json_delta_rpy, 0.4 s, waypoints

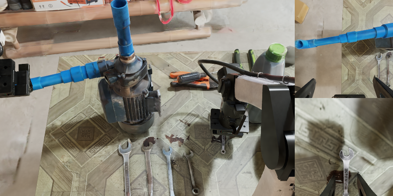R 297 -246 14, 5 -6 -100, -20 -98 5, 34. L 273 274 296, 43 -2 -90, 1 -100 3, 92. Camera -135 6 774, 61 -4 -79, -6 -100 0

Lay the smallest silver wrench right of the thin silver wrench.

{"right": {"position": {"x": 6.4, "y": 3.1, "z": 10.1}, "rotation": {"roll": 0.3, "pitch": -1.7, "yaw": -0.6}, "grip": 0.00}, "left": {"position": {"x": 0.1, "y": 0.0, "z": 0.2}, "rotation": {"roll": 0.0, "pitch": -0.1, "yaw": 0.0}}}
